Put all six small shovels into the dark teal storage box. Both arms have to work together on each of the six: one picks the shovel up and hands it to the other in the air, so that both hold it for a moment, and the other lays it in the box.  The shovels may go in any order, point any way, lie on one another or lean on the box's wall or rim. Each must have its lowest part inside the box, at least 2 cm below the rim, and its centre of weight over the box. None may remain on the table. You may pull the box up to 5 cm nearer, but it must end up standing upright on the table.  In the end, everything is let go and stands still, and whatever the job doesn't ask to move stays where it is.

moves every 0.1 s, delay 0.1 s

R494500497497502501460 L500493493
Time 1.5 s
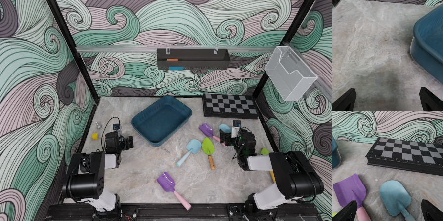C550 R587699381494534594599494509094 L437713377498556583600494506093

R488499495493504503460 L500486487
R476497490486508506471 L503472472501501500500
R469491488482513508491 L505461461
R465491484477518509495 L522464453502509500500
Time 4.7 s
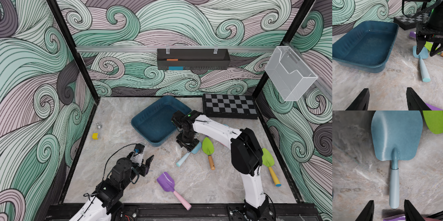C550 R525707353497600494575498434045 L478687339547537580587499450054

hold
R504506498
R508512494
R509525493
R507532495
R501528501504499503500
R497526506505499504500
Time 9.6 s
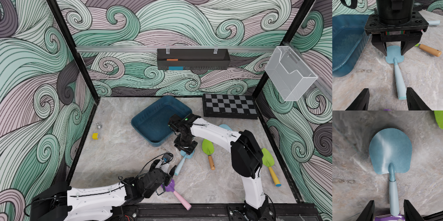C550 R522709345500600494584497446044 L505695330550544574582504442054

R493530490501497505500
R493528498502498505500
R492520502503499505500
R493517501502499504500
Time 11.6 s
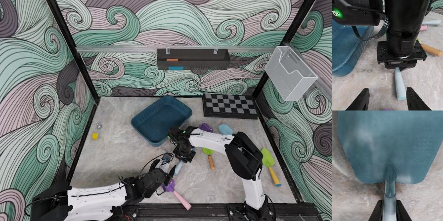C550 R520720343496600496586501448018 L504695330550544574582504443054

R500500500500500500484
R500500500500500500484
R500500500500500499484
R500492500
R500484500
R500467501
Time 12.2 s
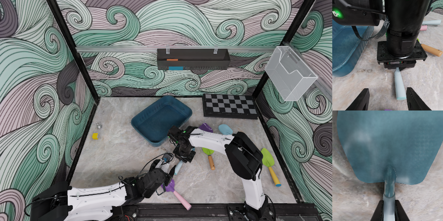C550 R521720342497600495586500449018 L504695330550544574582504443054

R499452503
R499441512502500501490 L503495502501498498500
R501435518503500500490 L506491503502497497500
R503440526504499499490 L510484506503494495500
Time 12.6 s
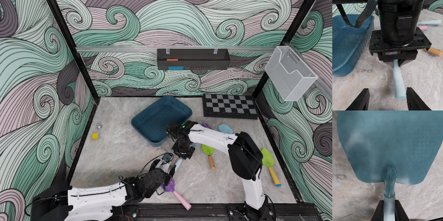C550 R518707345496600495586501450018 L505695330549544575582505443054

R508452530504499497490 L512479508504492492500
R513474524502500494490 L511479508503492491500
R515488516500500493490 L507483507503493491500
R513494506499500494490 L503489505502495493500
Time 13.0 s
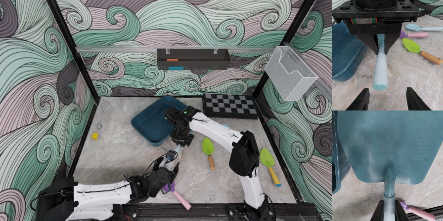C550 R517696353496600499587503450018 L508690332547540579585505448054

R510493504501500497490 L501493503501496494500
R508492505 L501495502500498495500
R506491506 L502495501500498495500
R506491506 L502495500500499495500
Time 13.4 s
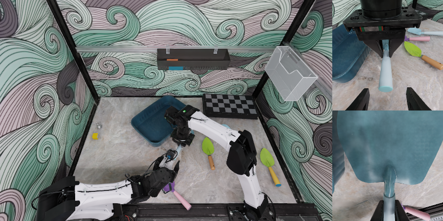C550 R518696353499600498587500451018 L508689333545539580586504449054

R506491506 L502495500500499495500
R505492506 L502496500500499496500
R503492505 L501497500
R500492503
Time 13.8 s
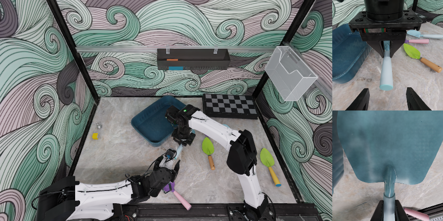C550 R520696354500600498587499450018 L509688333546537581587501450054

R499492501
R498493501
R499495500
R499495500
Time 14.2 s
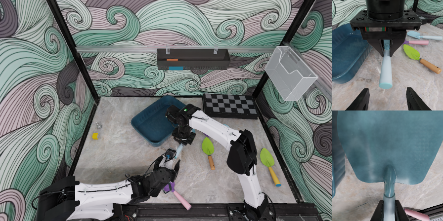C550 R519695354500600499587500450018 L509688333546537581587500451054

R499496499
R499497499
hold
hold
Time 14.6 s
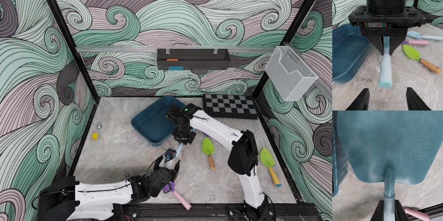C550 R519694354499600500587501450018 L509688333546537581587500450054

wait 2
L502504506
L504507513500502501500
L510511522
L514513528500504501500
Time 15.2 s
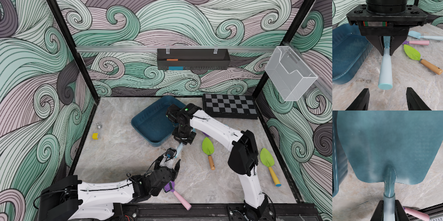C550 R519694354499600500587501450018 L509690336545538581588501452054

L517510525500505500500
L519504520501505498500
L516497511502505497500
L511496506502504497500
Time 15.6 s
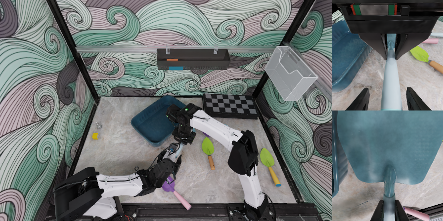C550 R519694354499600500587501450018 L513694343545539580587501451054

L505497503501503498500
L503499502
L502501502500502501460
L501501502500502501460
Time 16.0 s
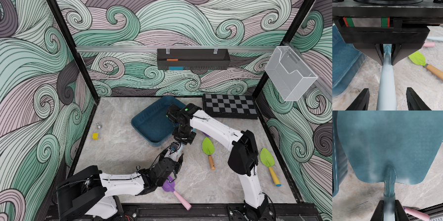C550 R519694354499600500587501450018 L514693344547537580586500449035

L501501502500502501466
L501501501500502501477
L501501500500501500477
L501501500500501500477
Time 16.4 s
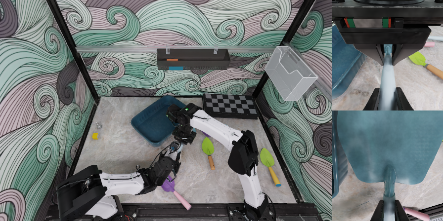C550 R520694355499600500586501450018 L514693344547537580586500449024

hold
hold
hold
hold
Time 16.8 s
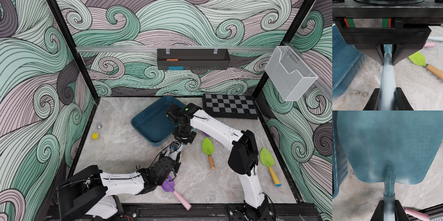C550 R520694355499600501586501450018 L514693344548537580586500449024

R499501500499500500530
R499501500499500500530
R500501500499500500523
R501502499
R502503499 L498499501
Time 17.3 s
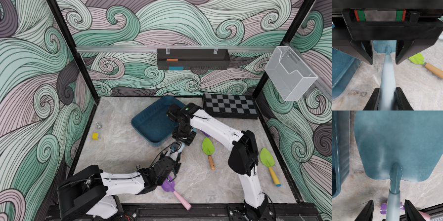C550 R519693355498600500586502450047 L515694344549538578585500447024

R501503499 L498499501
R502493501500500500500 L498499501
R503483503502500501500 L498499501
R512466504503497503500 L488498506
R521454502504493504500 L479496511
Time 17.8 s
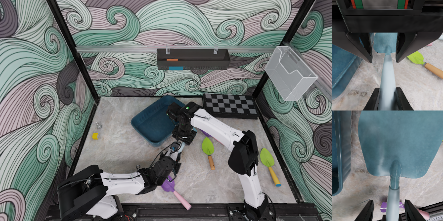C550 R519690355497600501587503451047 L514694344549538579585500447024

R546462494501484501500 L464494525499500501490
R566471485499476499500 L456493534498503502490
R575497479495471496500 L462497549493509506490
R571520478493469495500 L476503555488515509490
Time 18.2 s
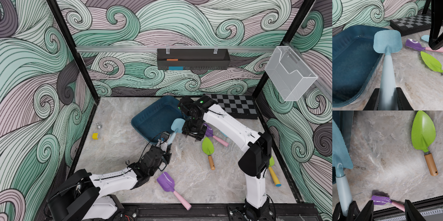C550 R537681352497600500593503464047 L497690359541538583590500456024

R557544485495471497500 L495503561485521511490
R545557492498473500500 L506503561483525511490
R533556499502477503500 L508507554482525510490
R525549506505480505500 L506510546482523510490
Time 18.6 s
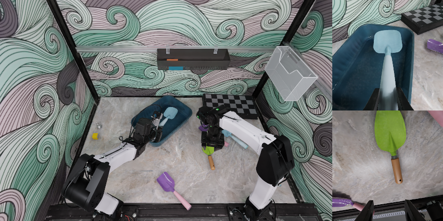C550 R556698344505599487599494487047 L492688386545553572584502446024

R514533511507485506500 L506513525484519508490
R508521512507488505500 L506513510486515506490
R502508511507492504500 L507513494489511503490
R500502508506495503500 L506510491492508501490
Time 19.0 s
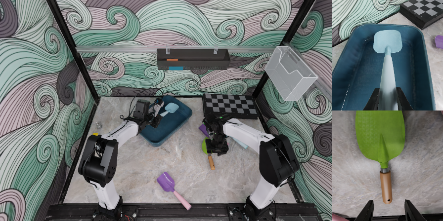C550 R560708346503599489600497499047 L492690396548563561577502437024

R501500505504498502500 L505507491495506500490
R502499502503499502500 L505504494496505499490
R503499501503500501500 L505502496497504499490
R503499500 L505501497497504499490
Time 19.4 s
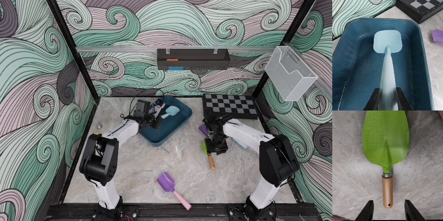C550 R560708347502600491600499501047 L492692394549566557576500434024

R502499501 L504501498498503499490
L502500498
hold
hold
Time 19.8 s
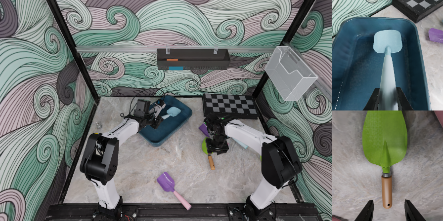C550 R560708347501600493600499501047 L493692393551566555574498433024

hold
hold
hold
R498510500 L503507501501501500490
R496521501500499500500 L505515501501503500490
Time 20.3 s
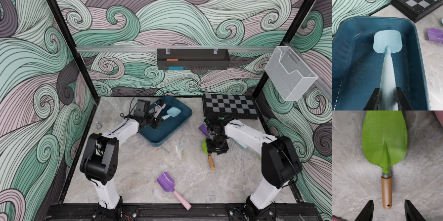C550 R560708347501600493600500501047 L493692393552566554574498432024

R496534501 L506530501501504500490
R495543503 L506543500501504500490
R495540504 L504545498500503500490
R495533505 L503540498
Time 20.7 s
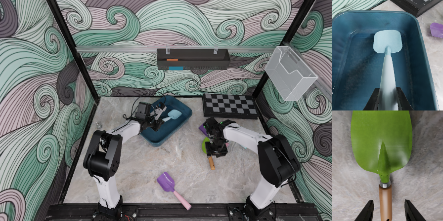C550 R561718346501600493600499501047 L494703393553568551572497430024

R494519505 L503524500503501499490
R495511504 L503514501504501498490
R496508501 L502507500504501498490
R498508499 L502506498
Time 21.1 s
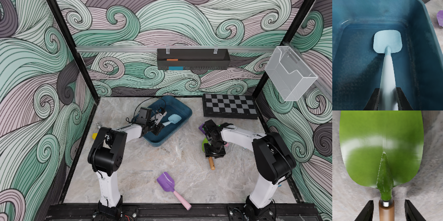C550 R560721348500600495600500501047 L494709394554566552571498430024

R498508498 L501506497
R499508497497500499500 L500507497
R499507497497500499500 L500507496
R499504498 L500508495
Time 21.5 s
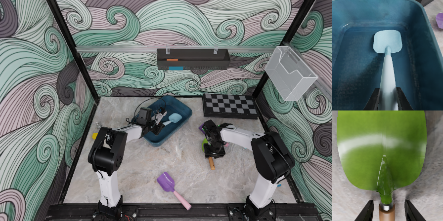C550 R560722348500600494600500501047 L495708394554565553571499429024

R498501499 L500507496
R498499500 L500504498
hold
hold
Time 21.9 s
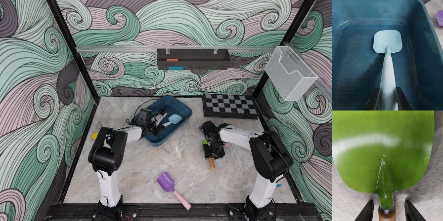C550 R560723347501600493600499502047 L494710394554565553571498429024

hold
R499499501500500500460 L500501499499500501531
R499499501500500500460 L500501499499500501531
R499499501500500500476 L500501499499500501524
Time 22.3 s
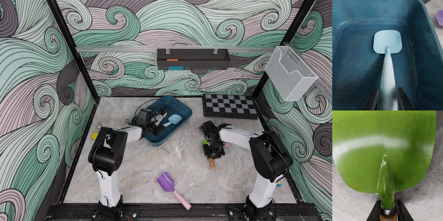C550 R560723347501600493600499502022 L494710394554565553571498429053

R499499501500500500480
R499499501501500500480
R499499501501500500480
R500491501 L498491497
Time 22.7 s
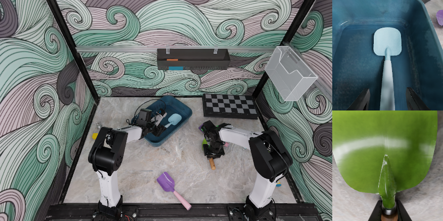C550 R560723347501600493600499502022 L494710393554565553571498429053

R500482501 L496480496
R500466501 L494460489501499499500
R499452501 L492437484504498498500
R486444501502506500490 L494435464510494495500
